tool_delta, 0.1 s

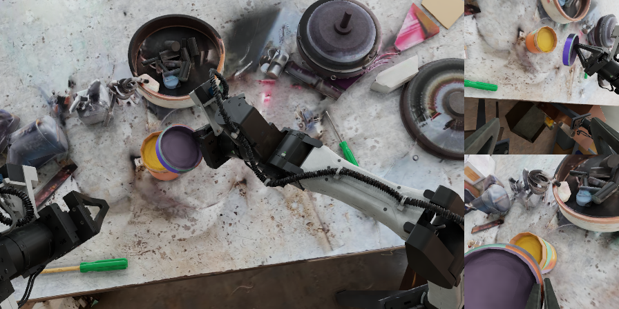R -65 884 285, -68 65 34, 67 37 64, 4. L -231 730 98, 35 83 43, 77 -52 37, 94. Camera 1041, 0 96 27, 100 0 0

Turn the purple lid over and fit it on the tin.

R531485474523521513496 L496541515474488483500
